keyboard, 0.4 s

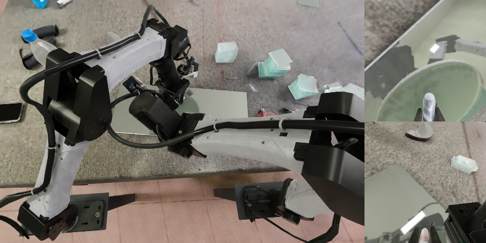R -80 471 260, -34 51 79, 76 -35 55, 10. L 4 545 286, 28 92 -26, 69 -39 -61, 12. Camera 571, 3 93 35, 100 -3 0

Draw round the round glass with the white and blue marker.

R> d1 r1 s7 x10 L> d13 r44 w12 i3 q1 l7 x12
